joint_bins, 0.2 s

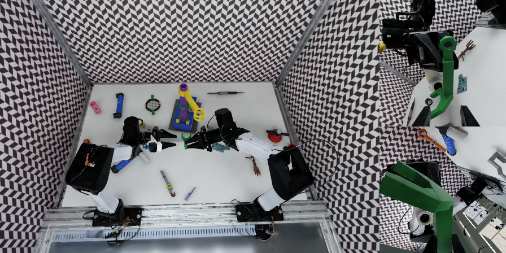R joints 26 94 53 1 -70 99, 255 -1 180, -19 95 -23, -70 -29 -65, 16. L joints -14 100 38 47 80 60, 283 62 162, -8 -100 -4, -71 8 -70, 34. Camera -92 19 943, 49 -3 -87, -3 -100 2

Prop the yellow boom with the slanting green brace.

128 128 128 128 128 128 0 128 129 126 135 128 123 90
